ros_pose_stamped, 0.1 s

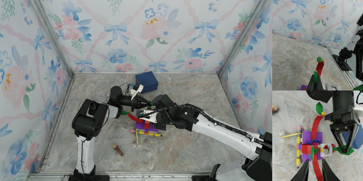R 249 1 199, 42 41 -81, 91 -15 39, 23. L 347 3 178, -18 -98 3, -92 18 34, 4. Camera -119 70 881, 62 0 -78, 0 -100 0
right_pose: {position: {x: 0.2492, y: 0.0008, z: 0.1987}, orientation: {x: -0.692, y: -0.652, z: -0.310, w: 0.007}}
right_gripper: {position: 0.0230}
left_pose: {position: {x: 0.3473, y: 0.0029, z: 0.1778}, orientation: {x: 0.533, y: -0.449, z: 0.357, w: 0.622}}
left_gripper: {position: 0.0035}

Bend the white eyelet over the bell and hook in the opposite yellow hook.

right_pose: {position: {x: 0.2432, y: -0.0154, z: 0.2200}, orientation: {x: -0.720, y: -0.623, z: -0.303, w: 0.043}}
right_gripper: {position: 0.0236}
left_gripper: {position: 0.0000}
